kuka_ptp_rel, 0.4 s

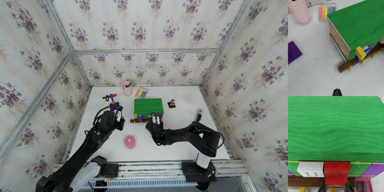R joints 56 105 42 21 47 32, 324 -45 71, 90 1 -44, 2 -100 2, 26. L joints -22 53 36 -19 2 2, 280 182 178, 73 -35 -59, -43 -90 0, 0. Camera -118 48 884, 64 -2 -77, -2 -100 0

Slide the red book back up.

R: PTP_REL {A1 0.06, A2 0.04, A3 0.30, A4 -0.49, A5 0.20, A6 -0.07}
R: GRIP(40.1)
